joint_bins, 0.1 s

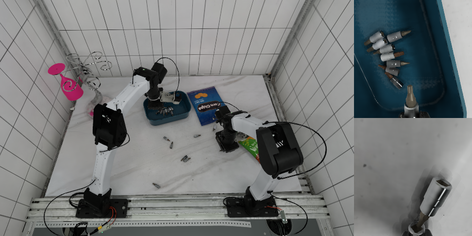R joints 17 98 55 -49 0 86, 259 -222 13, -2 -1 -100, -93 -37 2, 10. L joints -25 131 125 -73 4 65, 436 81 112, 14 -14 -98, -99 0 -14, 11. Camera -175 -3 909, 57 0 -82, 0 -100 -1

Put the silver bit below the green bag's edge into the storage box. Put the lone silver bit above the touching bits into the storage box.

128 128 128 128 128 128 0 129 140 136 135 127 134 0
